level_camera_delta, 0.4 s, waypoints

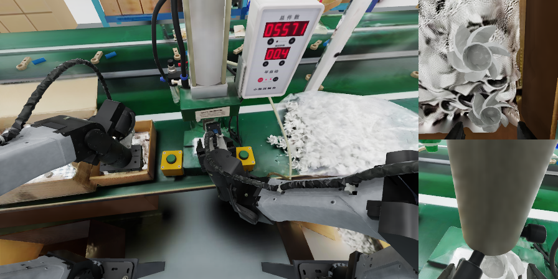R 1 431 295, -24 26 94, 96 -5 26, 61. L -238 474 235, -5 97 25, 99 2 11, 47. Camera 545, -1 82 57, 100 1 0

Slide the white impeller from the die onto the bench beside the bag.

R498486505503501504501 L502493506504500499501
